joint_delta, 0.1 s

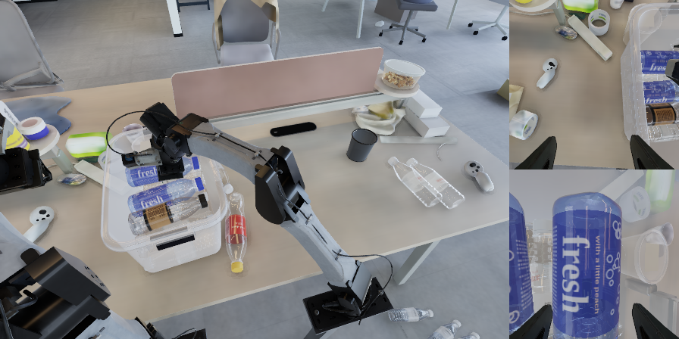R joints 41 139 138 -51 -2 -58, 460 176 163, 44 42 -79, 86 5 50, 76. L joints 35 92 116 -85 17 27, 305 387 339, 54 3 -84, 6 -100 1, 70. Camera -115 45 719, 65 -18 -74, -26 -97 0

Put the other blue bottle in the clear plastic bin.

R494509491511480490501
